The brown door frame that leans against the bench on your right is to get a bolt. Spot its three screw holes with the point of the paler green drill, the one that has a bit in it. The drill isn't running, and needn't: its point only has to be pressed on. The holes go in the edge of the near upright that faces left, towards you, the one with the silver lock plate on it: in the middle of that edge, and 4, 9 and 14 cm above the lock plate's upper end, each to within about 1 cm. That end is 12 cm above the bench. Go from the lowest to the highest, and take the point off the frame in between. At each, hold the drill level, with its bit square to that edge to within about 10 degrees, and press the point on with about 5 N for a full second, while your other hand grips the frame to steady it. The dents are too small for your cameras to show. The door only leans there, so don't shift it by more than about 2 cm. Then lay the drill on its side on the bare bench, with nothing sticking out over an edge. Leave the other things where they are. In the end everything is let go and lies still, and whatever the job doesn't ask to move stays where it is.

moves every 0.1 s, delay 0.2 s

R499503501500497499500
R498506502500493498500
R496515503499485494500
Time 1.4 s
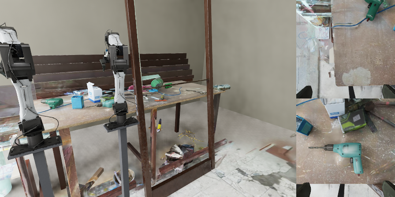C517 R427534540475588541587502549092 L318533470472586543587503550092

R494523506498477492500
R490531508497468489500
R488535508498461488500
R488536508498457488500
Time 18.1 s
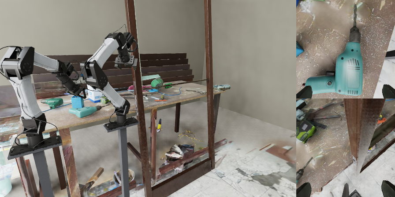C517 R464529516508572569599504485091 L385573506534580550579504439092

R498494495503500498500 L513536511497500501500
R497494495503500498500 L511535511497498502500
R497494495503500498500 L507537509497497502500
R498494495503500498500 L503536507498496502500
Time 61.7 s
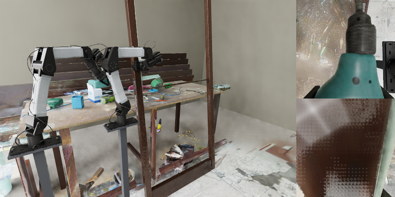C517 R475528543448525582586512550062 L427555514546582535555504417070

L492526485
L492515486
L497511487
L504508492
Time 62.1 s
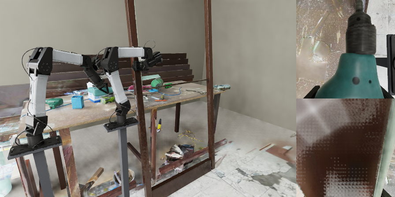C517 R475528543448525582586512550062 L426567511545583533555503417070

L503502494
L506501494
L508502495
L507502497
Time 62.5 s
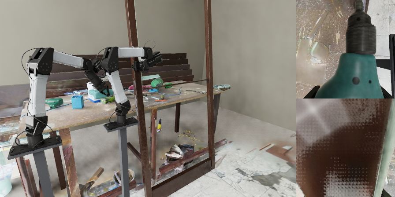C517 R475528543448525582586512550062 L428570511547581534554505416070

L507502501
L507501505
L507500508
L507498508
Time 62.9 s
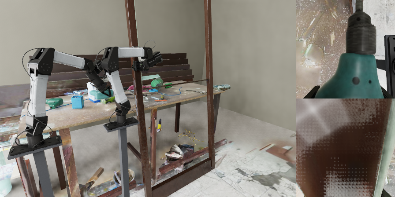C517 R475528543448525582586512550062 L431571510547582533553503415070

L505497506
L505497506
L505497506
L504497505
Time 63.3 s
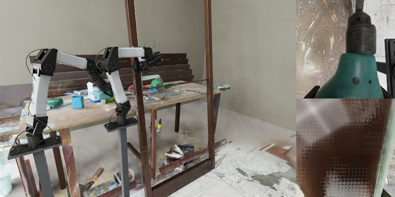C517 R475528543448525582586512550062 L434571512547582533553503416070

L501498503
L499498502
L498498502
L498498502
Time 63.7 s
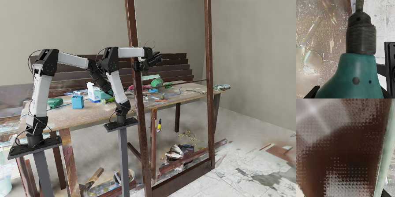C517 R475528543448525582586512550062 L435571512548582533553503416070

L498498502
L498498502
L498499503
L498499502
L498500501
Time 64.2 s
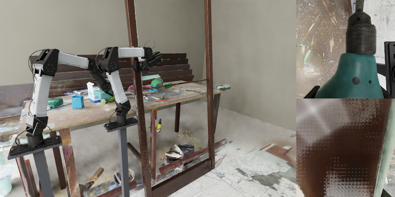C517 R475528543448525582586512550062 L435571513547582533554503416070

L498501501
L498500501
L498500501
L499500502
L501500503
L502500504
L502501503
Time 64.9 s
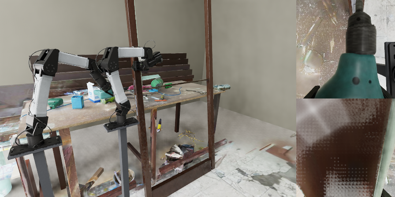C517 R475528543448525582586512550062 L435571513547582533554503416070

L503501503
L503500502
L504500502
L503499501
